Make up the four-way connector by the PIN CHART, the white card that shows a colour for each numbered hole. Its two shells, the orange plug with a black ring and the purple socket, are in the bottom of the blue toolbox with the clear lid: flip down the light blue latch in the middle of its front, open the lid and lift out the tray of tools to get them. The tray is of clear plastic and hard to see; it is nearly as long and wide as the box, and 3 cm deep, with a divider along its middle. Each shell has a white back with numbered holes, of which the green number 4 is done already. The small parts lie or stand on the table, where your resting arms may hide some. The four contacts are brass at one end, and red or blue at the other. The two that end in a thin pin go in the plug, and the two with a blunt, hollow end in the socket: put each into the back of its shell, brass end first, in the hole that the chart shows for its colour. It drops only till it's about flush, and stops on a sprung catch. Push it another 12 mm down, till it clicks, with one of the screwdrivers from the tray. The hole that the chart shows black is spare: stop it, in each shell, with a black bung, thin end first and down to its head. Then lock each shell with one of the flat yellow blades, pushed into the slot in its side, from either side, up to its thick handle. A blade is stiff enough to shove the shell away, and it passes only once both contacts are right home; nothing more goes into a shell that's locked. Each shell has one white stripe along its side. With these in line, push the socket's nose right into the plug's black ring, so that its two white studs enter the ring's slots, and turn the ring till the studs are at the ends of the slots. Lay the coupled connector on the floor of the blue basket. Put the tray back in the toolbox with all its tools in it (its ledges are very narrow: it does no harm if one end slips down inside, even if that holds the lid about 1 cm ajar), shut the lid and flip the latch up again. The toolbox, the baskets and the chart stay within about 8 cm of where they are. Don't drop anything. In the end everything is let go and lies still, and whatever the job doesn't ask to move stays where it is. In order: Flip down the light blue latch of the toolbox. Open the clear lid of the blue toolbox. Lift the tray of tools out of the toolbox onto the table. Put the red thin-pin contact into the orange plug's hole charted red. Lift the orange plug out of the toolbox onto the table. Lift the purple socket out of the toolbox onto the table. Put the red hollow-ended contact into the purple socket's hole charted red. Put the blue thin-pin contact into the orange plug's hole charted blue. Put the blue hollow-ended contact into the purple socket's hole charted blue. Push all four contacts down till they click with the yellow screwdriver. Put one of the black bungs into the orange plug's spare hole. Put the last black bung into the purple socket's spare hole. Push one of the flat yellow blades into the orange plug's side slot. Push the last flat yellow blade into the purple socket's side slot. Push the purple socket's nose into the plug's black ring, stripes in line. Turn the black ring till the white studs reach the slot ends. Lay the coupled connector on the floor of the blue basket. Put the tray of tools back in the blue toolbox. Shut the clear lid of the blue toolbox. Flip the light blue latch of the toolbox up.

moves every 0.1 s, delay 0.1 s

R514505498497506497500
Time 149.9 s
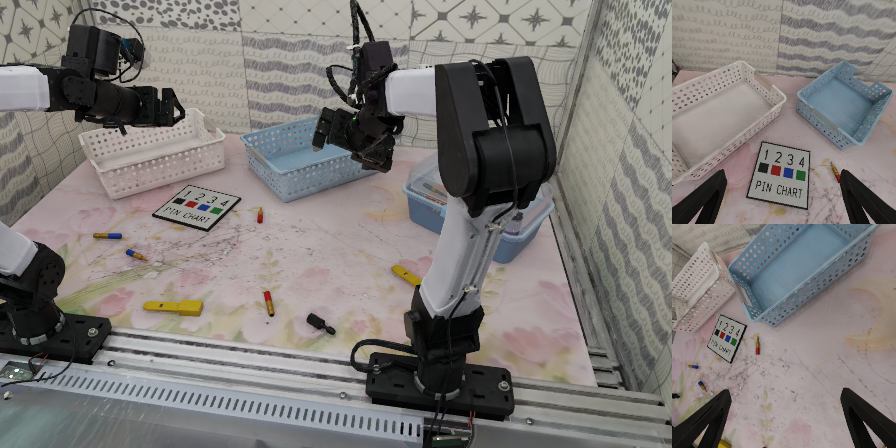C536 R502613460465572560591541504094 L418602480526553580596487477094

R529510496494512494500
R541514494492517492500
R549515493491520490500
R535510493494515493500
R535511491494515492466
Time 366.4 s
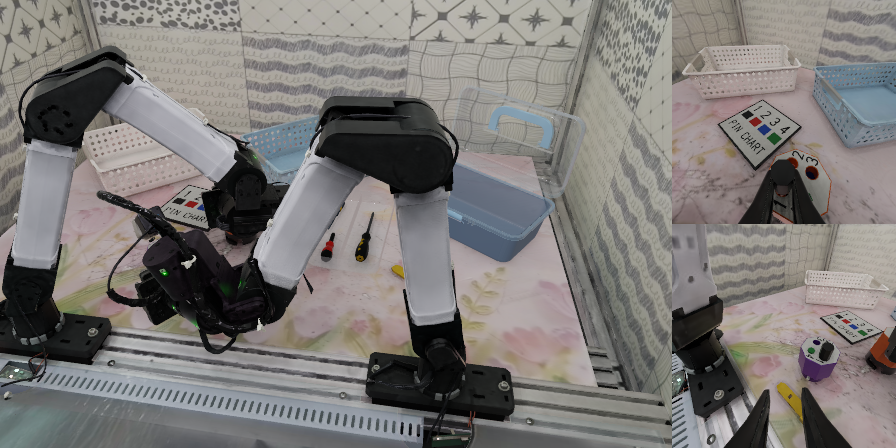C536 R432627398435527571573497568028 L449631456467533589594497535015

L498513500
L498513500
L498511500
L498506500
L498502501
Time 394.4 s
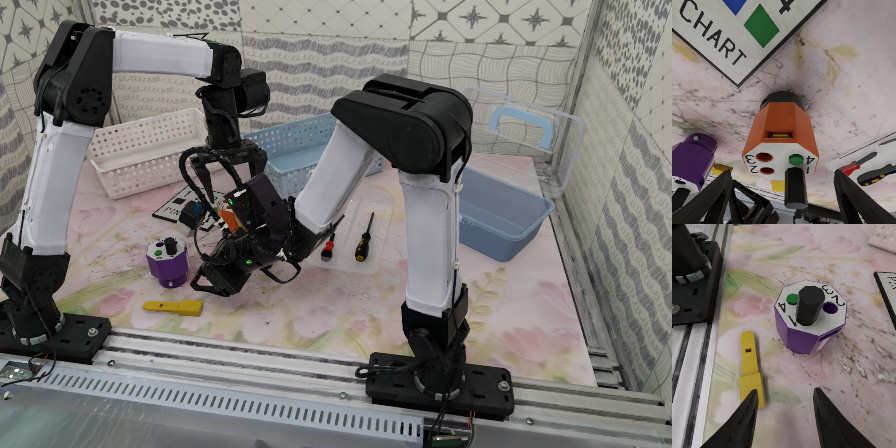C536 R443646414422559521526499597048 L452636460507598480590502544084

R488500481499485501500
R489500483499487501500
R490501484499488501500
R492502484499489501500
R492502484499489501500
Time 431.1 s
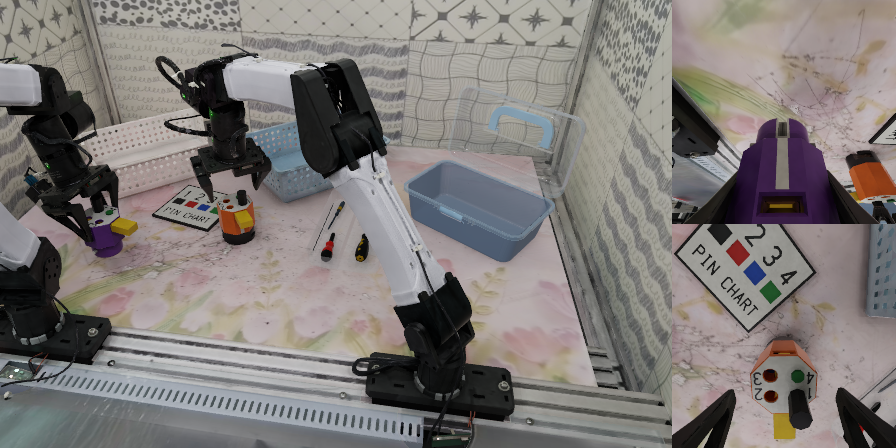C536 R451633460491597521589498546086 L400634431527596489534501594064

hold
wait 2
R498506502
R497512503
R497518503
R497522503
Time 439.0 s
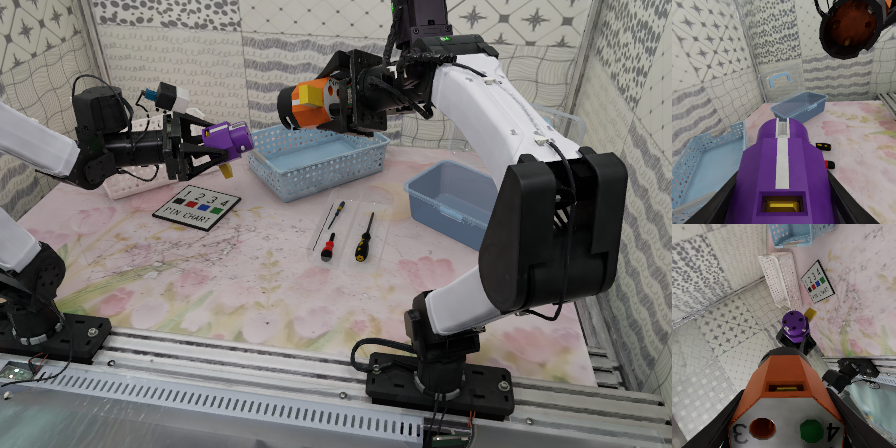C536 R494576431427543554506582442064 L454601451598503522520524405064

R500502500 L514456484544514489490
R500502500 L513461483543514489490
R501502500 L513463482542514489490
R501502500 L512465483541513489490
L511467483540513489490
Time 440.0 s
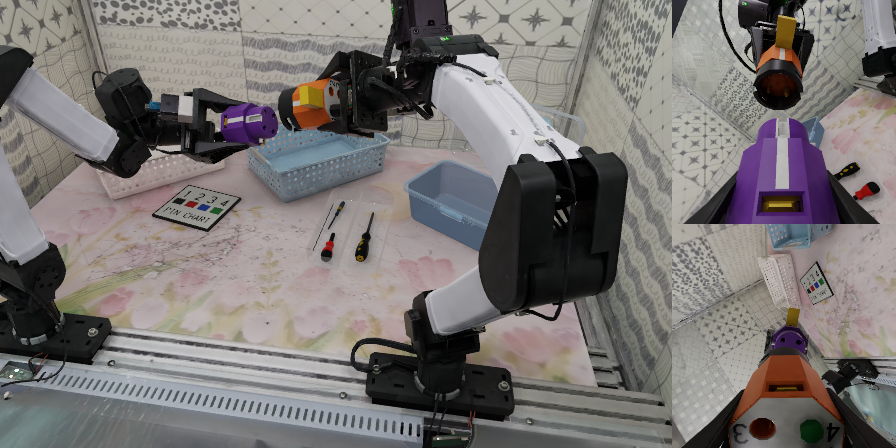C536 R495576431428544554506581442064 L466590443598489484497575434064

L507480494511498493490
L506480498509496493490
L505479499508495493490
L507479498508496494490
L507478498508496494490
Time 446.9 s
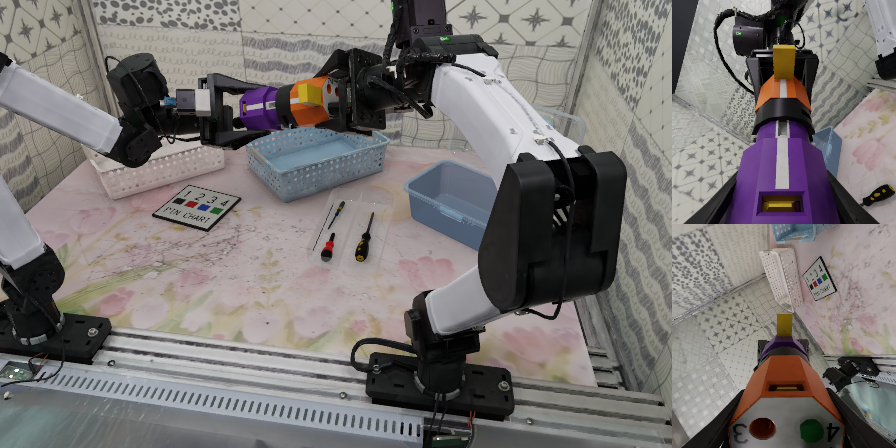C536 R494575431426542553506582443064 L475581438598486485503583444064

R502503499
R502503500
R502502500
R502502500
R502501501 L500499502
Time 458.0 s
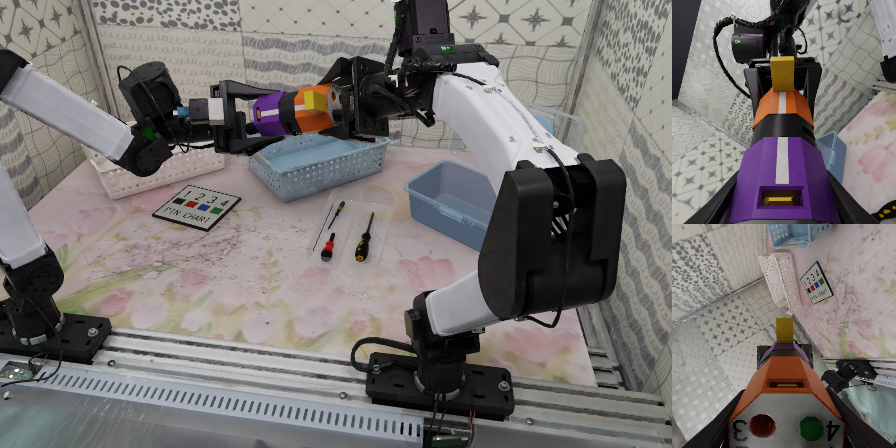C536 R495578430427543554506582443064 L480582435597482485507584446064

R488499497501494503490 L503495491499503499490
R488499497501493503490 L502495491499503499490
R488499497501494503490 L503495491499503499490
R488499497500494503490 L502495492499503499490
R488499497501494503490 L502495491499503499490
R493499498500496502490 L503495491499503499490
R498500500500499501490 L503495491499503499490
R497500500 L503497495500501499490
R496500500 L503499499
R496500501 L502499500
R496500501 L502498500
R495499501500498501523 L502498499
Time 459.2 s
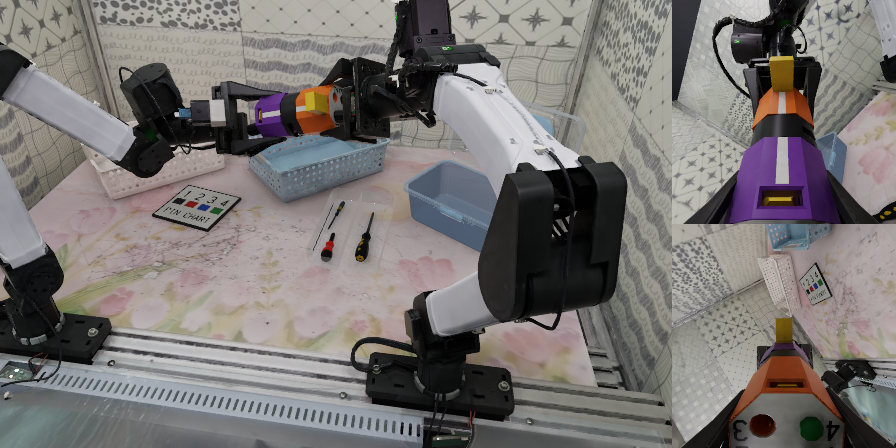C536 R495578430428543554506582443064 L481582434597482484507584446064

R495499501500498501523 L501498499
R495499501501498501517
R498497501 L497501505497498501490
R500495500503500501500 L497501505497498501490
R500495501503500500500 L498501504497498501490
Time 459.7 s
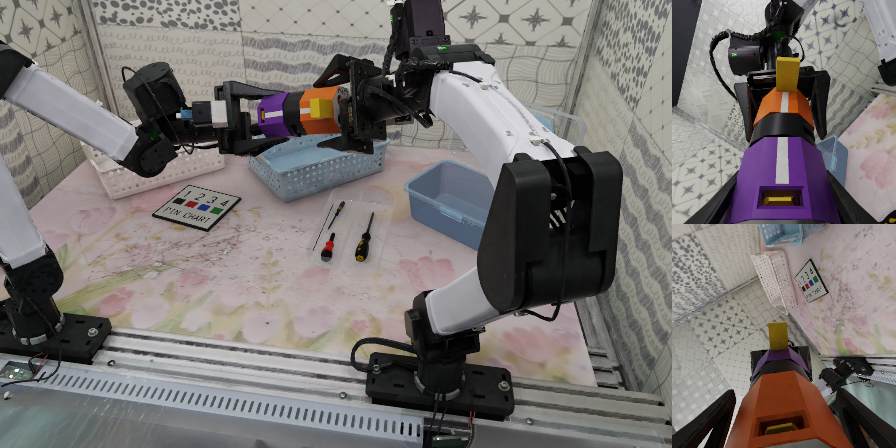C536 R494580430427544551507580440086 L482581433597481482506585448064

R500495501503500500500 L498501503497499501490
R500496501 L498501503
R501496501 L498501503
R501497500 L498501502
R510496497 L499501501
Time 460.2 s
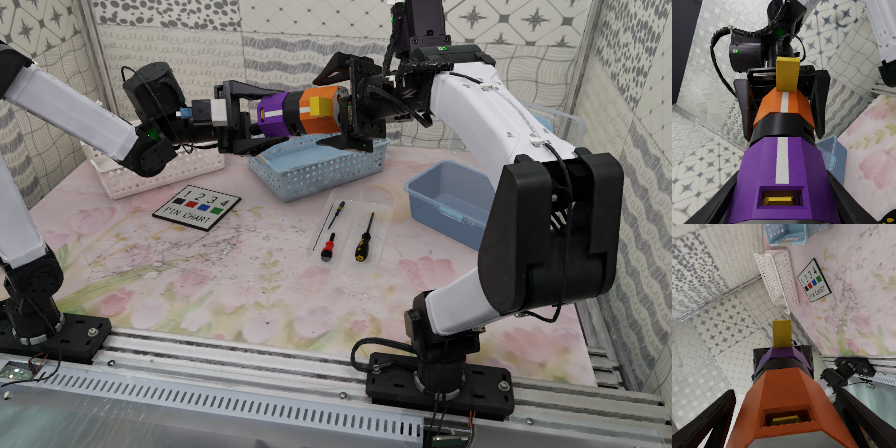C536 R494579431426543552506581442086 L482581433597482482506584446064

R519493494
R526491490
R527489486
R524489482500496500500
R523491480499495500500
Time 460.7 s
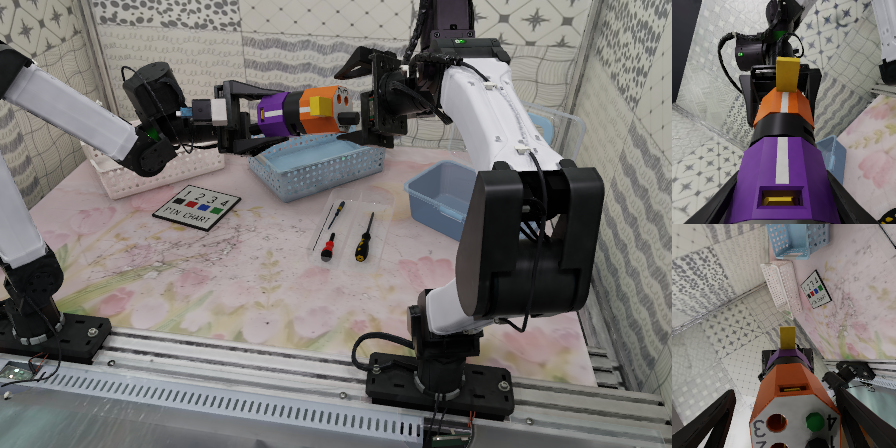C536 R504576430429542556504582443086 L482582433597482482506584446064

R513495482498494501500 L495503506497498501490
R503497486498494501500 L491506511495497502490
R496501490497494501500 L488510520490496504490
R496501493497496501500 L488513524487496505490
R498499496498498501500 L489515529482496505490
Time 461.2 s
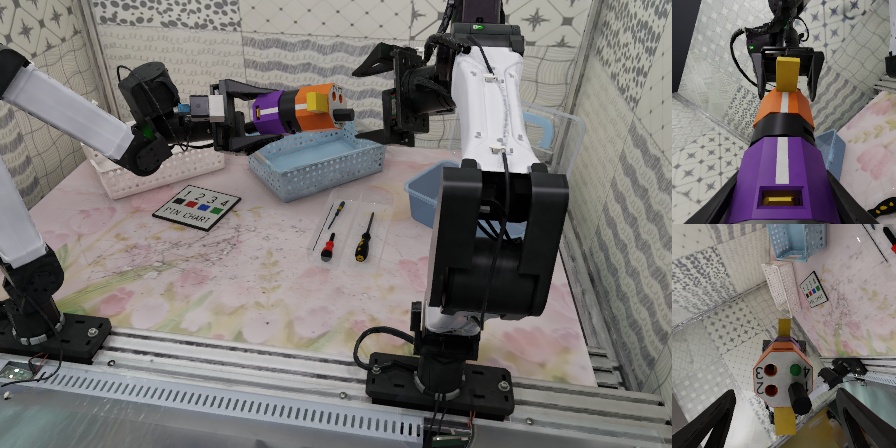C536 R508575427427542554506582444086 L478583439598483490507580440064

R498499497 L490517531479496506490
R499499498 L493519534475497506490
L496522536473497506490
L499521538472497505490
L499516539472497504490
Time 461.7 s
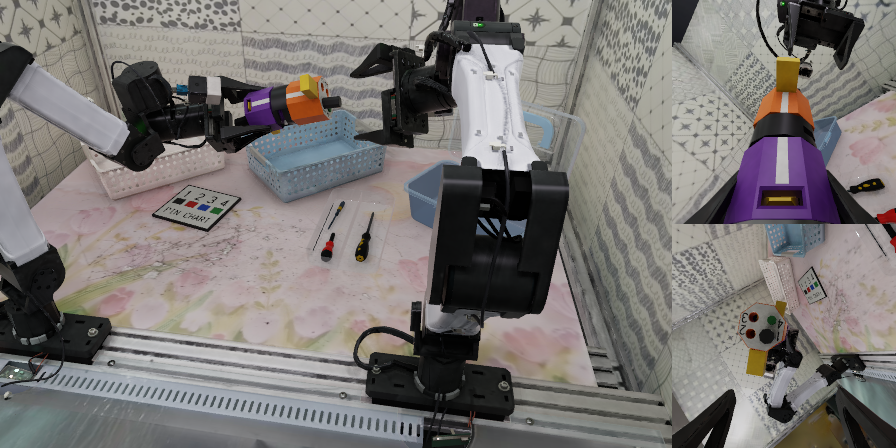C536 R508575426426542553506582443086 L473587451599487501509564423064

L497511539473496502490
L496509540474496501490
R495503513506502496500 L495511539474496500490
R490506526511504492500 L495514538473496500490
R486511538516508489500 L498511526481498500490
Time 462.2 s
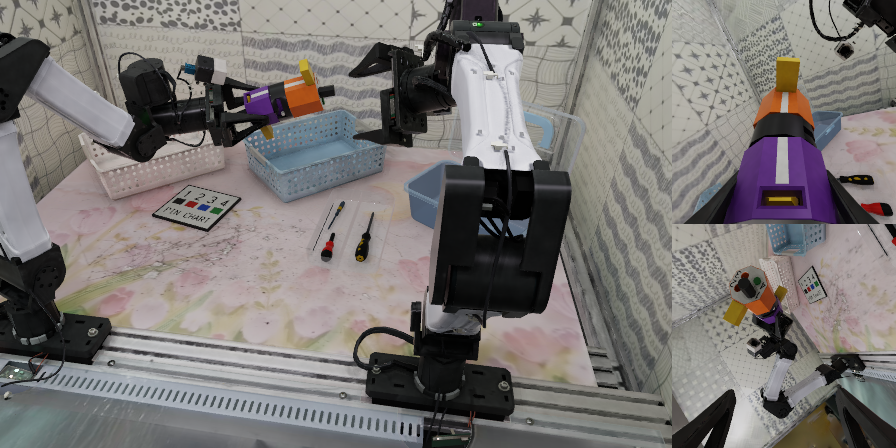C536 R505575427426542552510583446086 L469592468598493516517532407064

R488514546519513488500 L502506514489501500490
R489512551522517488500 L505502504496503499490
R489507553525519489500 L506499500500504499490
R488505553526520490500 L506498499501504499490
R488505553527521492500 L506498499502504499490
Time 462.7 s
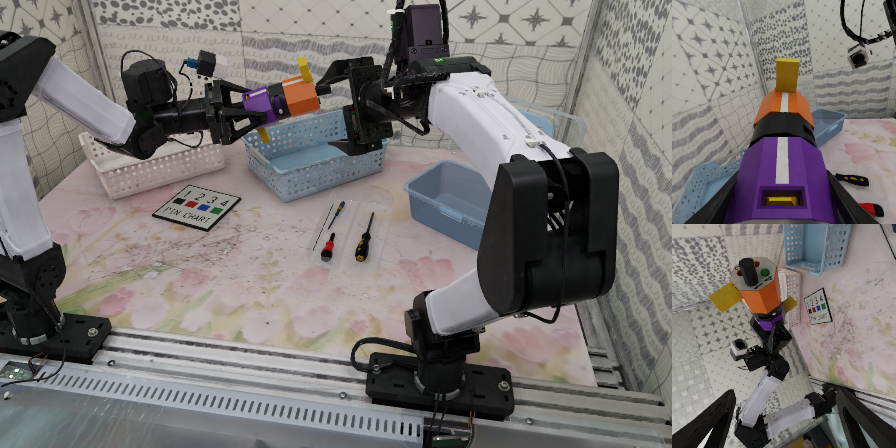C536 R496583437434542562520590461086 L468594472598495520520521404064

R488503550527521493500 L505498498502504499490
R488500546527521493500 L503498497503503499490
R496493535523518496500 L502497497503502499490
R497492530522517497500 L501495498503502499490
R499492526520517497500 L500496499
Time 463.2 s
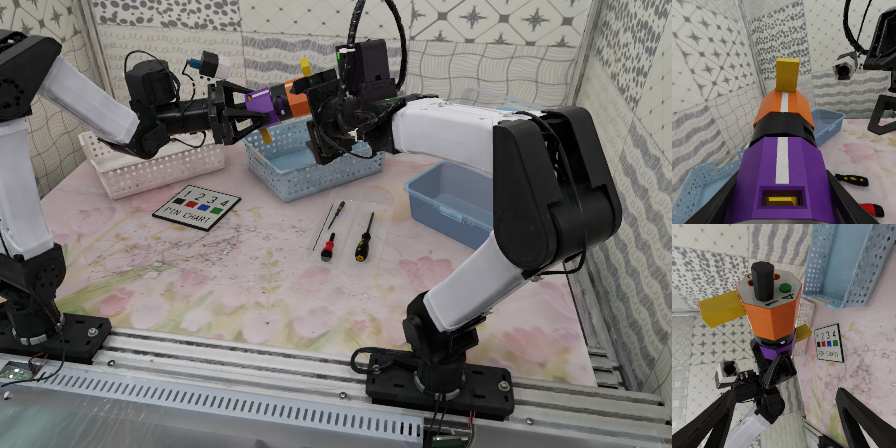C536 R486589451447532579527594480086 L469595472598495518519520404064

R494496522518515497500 L500497500
R498498517514513497500
R502497514513512498500
R503496512512511499500 L500502501
R500499510511510499500 L500502501
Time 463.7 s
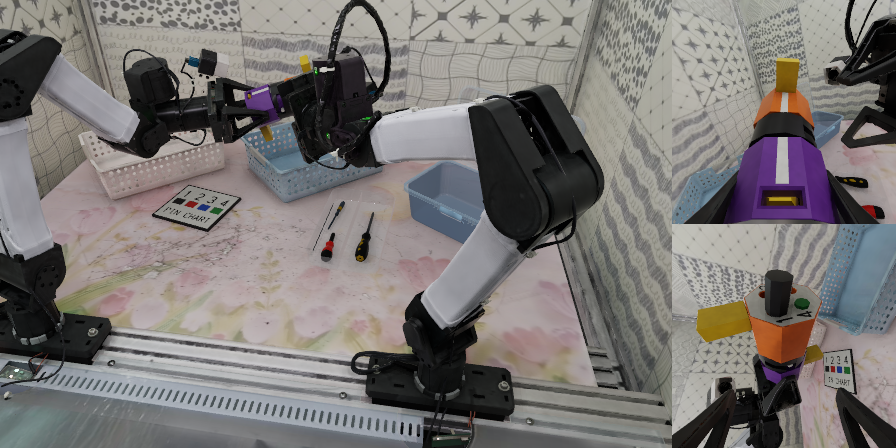C536 R482589457457521588530595492086 L469594472599494516517522404064

R500501508509509498500 L500502501
R500501507509509499500 L500502501
R501501507508509499500
R501503506508509499500
R503502504506508499500
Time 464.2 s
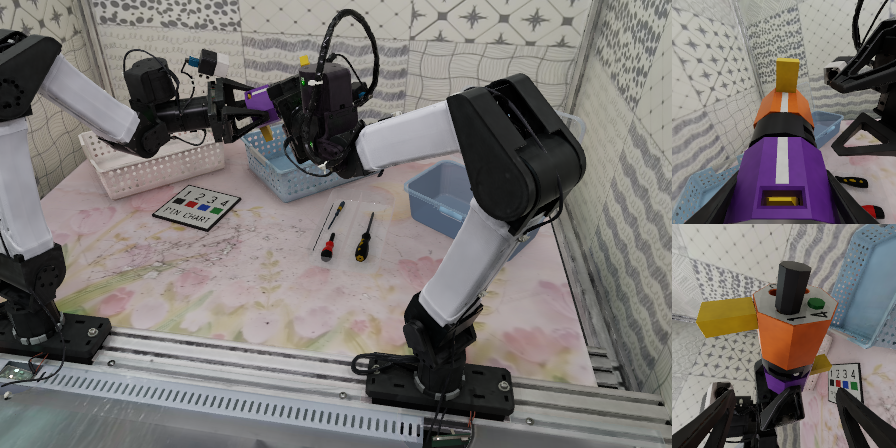C536 R479590460462513592532595499086 L469594472599494516517522404064

R506501502504506500500
R507500501503505500500
R507501501502505500500
R507503501502505500500
R506503501502504501500
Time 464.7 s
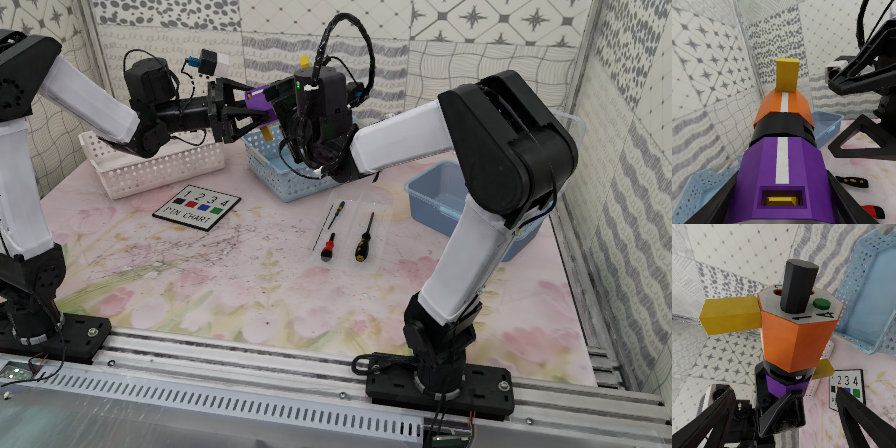C536 R479589460465511593533594501086 L469594472598494516517522404064

R504503500501503500500
R502503500
hold
hold
R500503500
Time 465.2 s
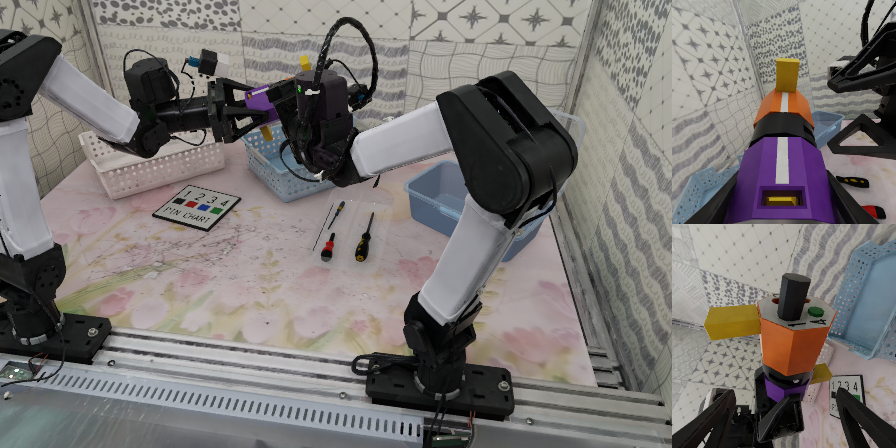C536 R480590460468509594533595502086 L469594472598494516517522404064

hold
hold
hold
R498502503500500502500
R497503507500499504500
R497503511501499507500
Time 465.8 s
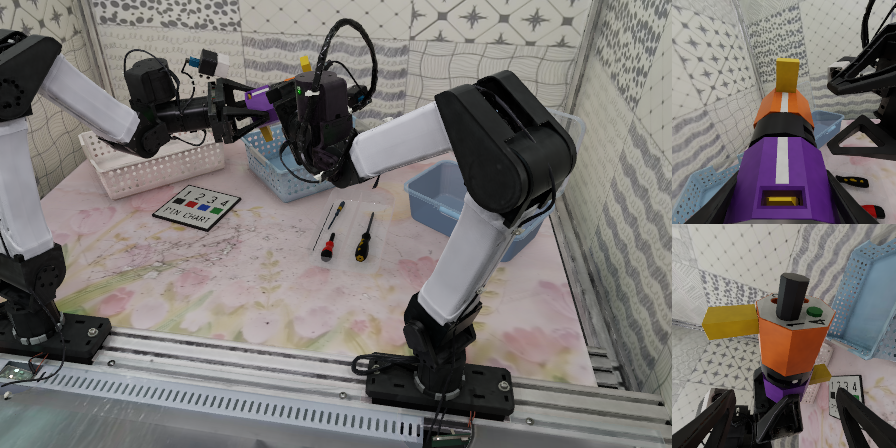C536 R480591461468510594533594501086 L469594472598494516517522404064

R497501512501500509500
R497498515501500508500
R496495517501499507500
R497492515502499506500
R496486515503499506500
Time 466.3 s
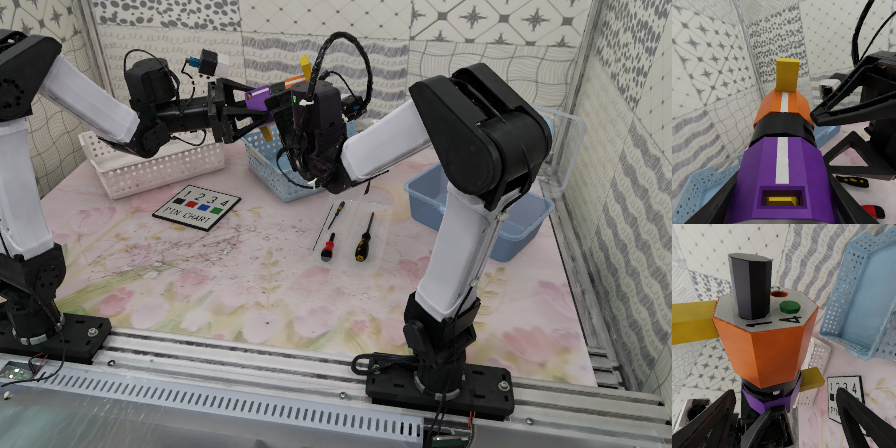C536 R478596465468511594530595499086 L469594472598494516517522404064

R495482514504499506500
R495482514503499506500
R496484513503499505500
R497485513502499505500
R497486513502499504500
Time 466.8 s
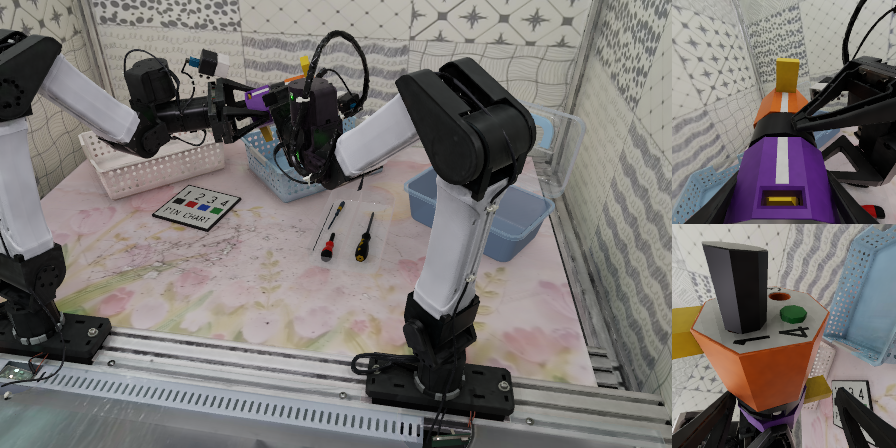C536 R477595469468509594528596500086 L469594472598494516517522404064

R497486513502500504500
R497488510502499504490
R499489508502500504490
R500489506502500504494
R501490505501500503500
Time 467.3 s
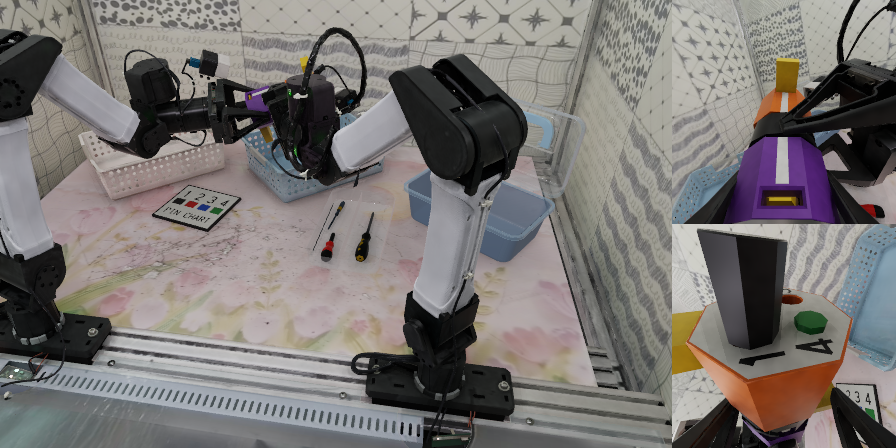C536 R476594471467508594527596502077 L469594472598494517517522404064

R501490505501500503500
R501490505501500503500
R500492504501500503476
R499496502500499502476
R499499501500499501487
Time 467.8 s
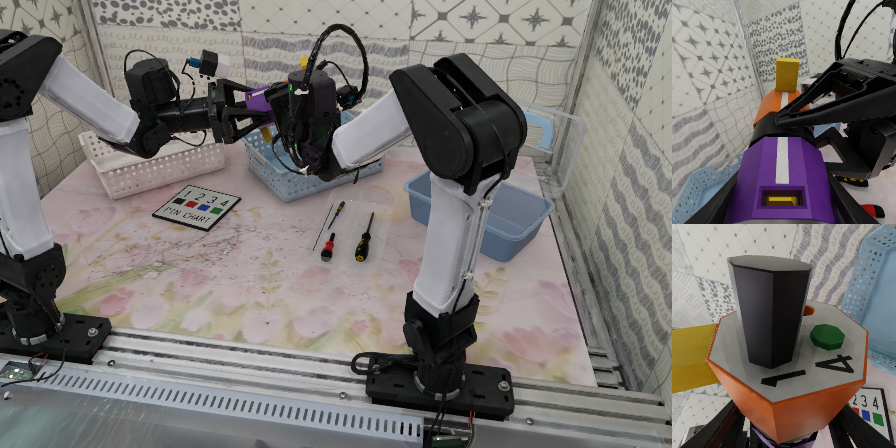C536 R476592472468506594525597502063 L469594472598494517518522404064

R499499500500499500490
R499499500500499500490
R499499500500499500490
hold
hold
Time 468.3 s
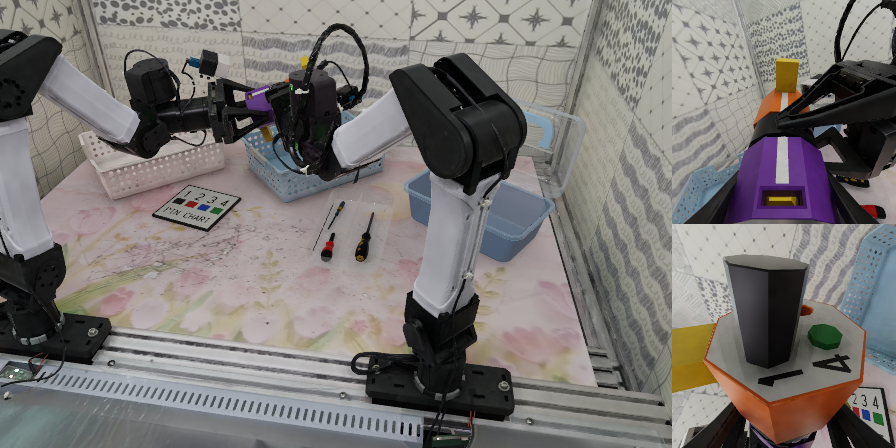C536 R476592473467506594525597502063 L469594472598494517518522404064

hold
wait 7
L500499500493502499490
L500499500485505498490
L500499499478507498490
L501499499474509497490
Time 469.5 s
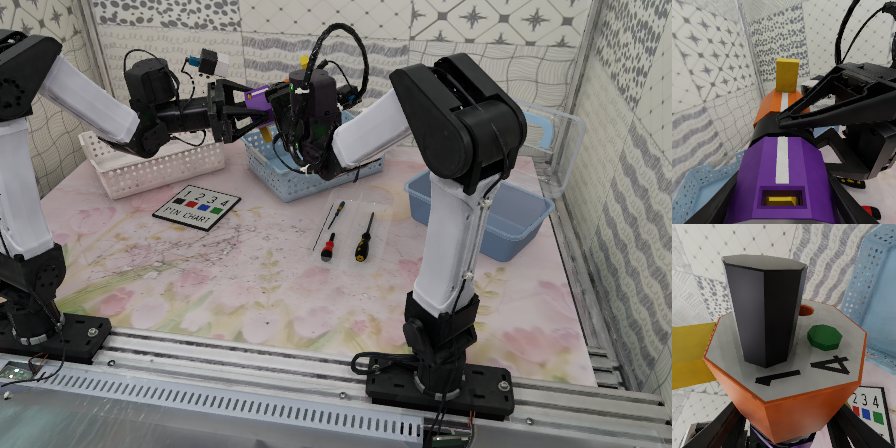C536 R476592472466507594525597502063 L469594472599494516517514402064

L502499499472511497490
L503499500469511497490
R502499500 L503498499466512497490
L502498498464513497490
L502499498465513497490
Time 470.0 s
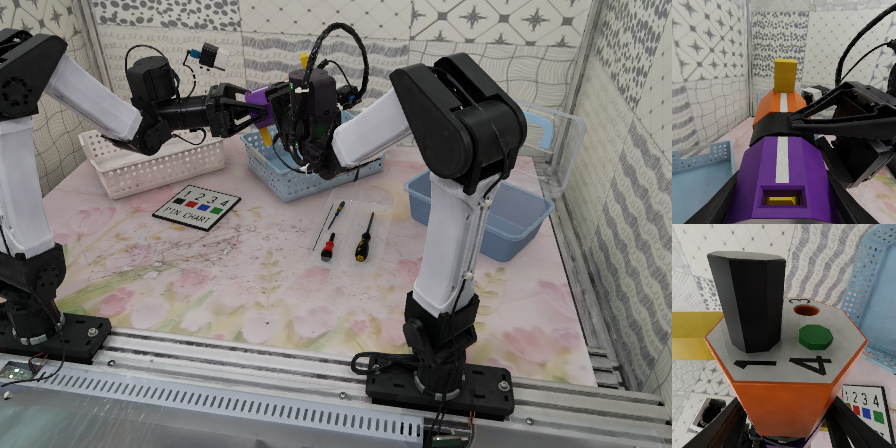C536 R476592473467507594525597502063 L469594472599494510509488401064

L502499498468512497490
L502499498470512497490
L501499498472511497490
L501499498475510497490
L501499498477509498490
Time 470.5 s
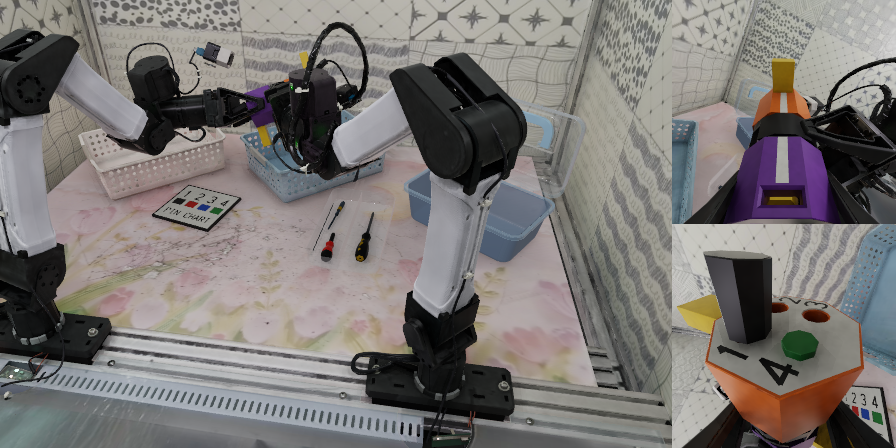C536 R476592473466507594526597502063 L469594472600491501496451413064

L501498498479509498490
L501498498481509498490
L502499499486507499490
L501499498488506500490
L501498499488504501490
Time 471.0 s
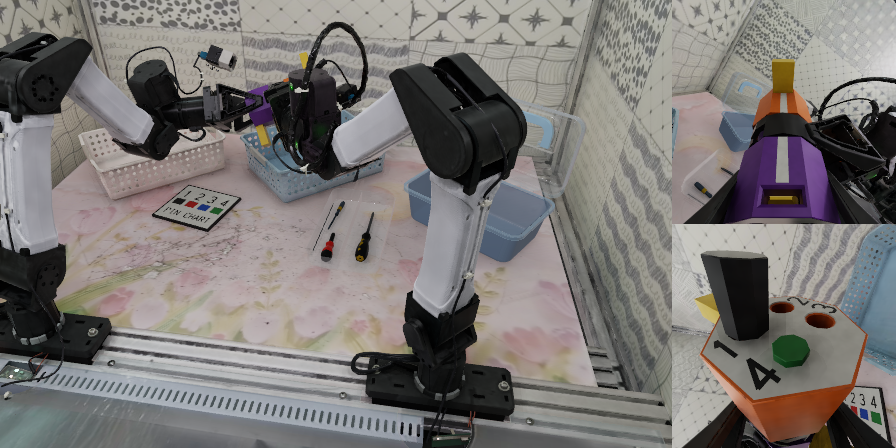C536 R475592472466507594527596502063 L469594472599488496490441420064

L501498500488503501490
L502498501488503501490
L502499501488503501490
L502499501488503501490
L502500500489502501490
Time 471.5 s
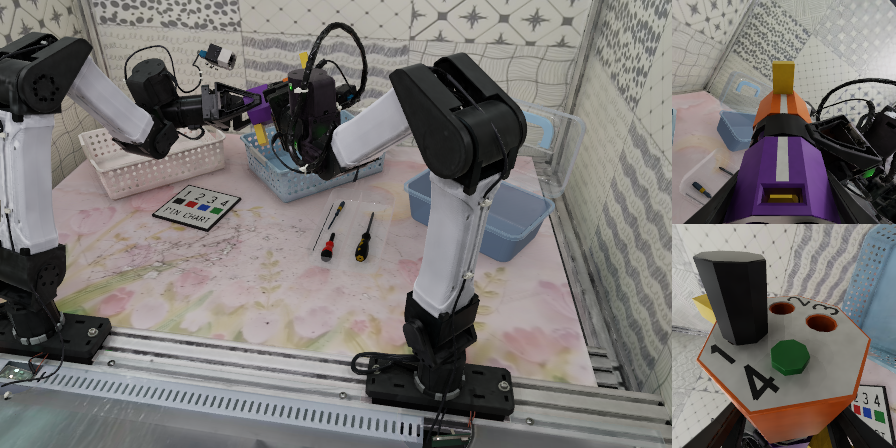C536 R475592472466506594525597503063 L469593473599488495489441420064

R501501500 L502501500489502501490
R501502500 L502502500490501501490
R501502500 L502502500491501501490
R501502500 L502503499491501501490
R501502500500501497490 L502503499492501501490
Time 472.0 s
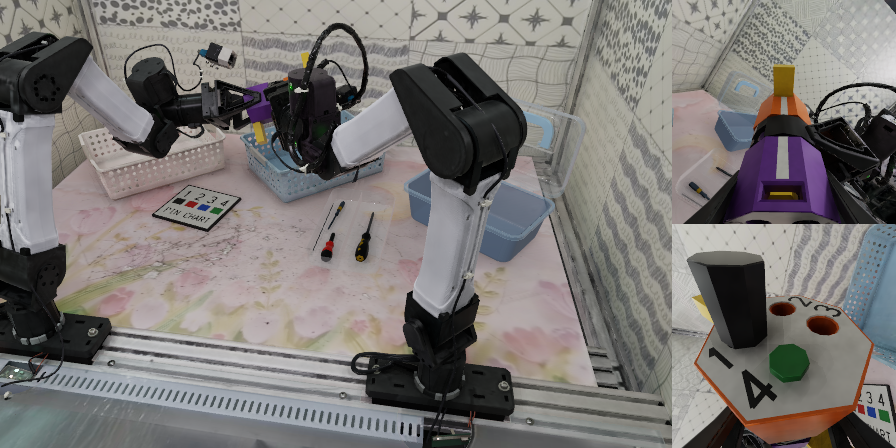C536 R475591472466506594522598502063 L469593473599487495488439422064

R501502500500501497490 L502503499493501501490
R501502501500501496490 L502503499494501502490
R501502501501501496490 L501503498495501502490
R501502501501501496490 L501503498496501501490
R501502501501501495490 L501503499497501501490
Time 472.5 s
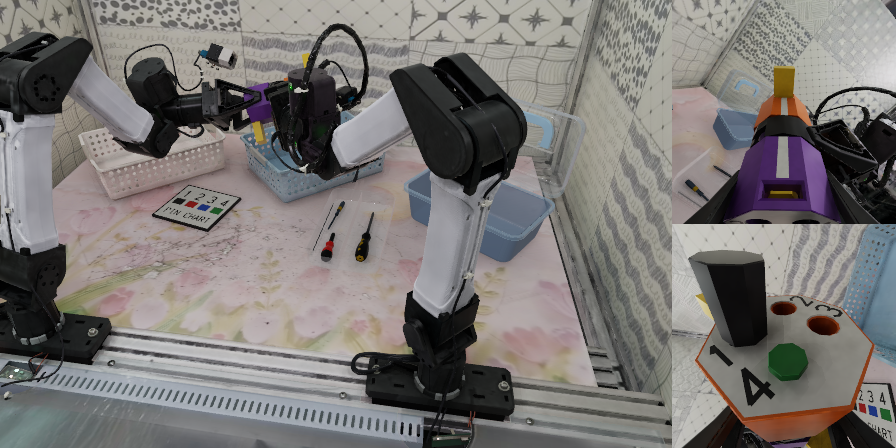C536 R475592472466506594521598501063 L469593473599487495488436424064

R501502501501501495490 L501502499497501501490
R501502501501500495490 L501502499
R501501501501500495490 L501502499
R501501501502500495490 L501502499
R501501501502500495490
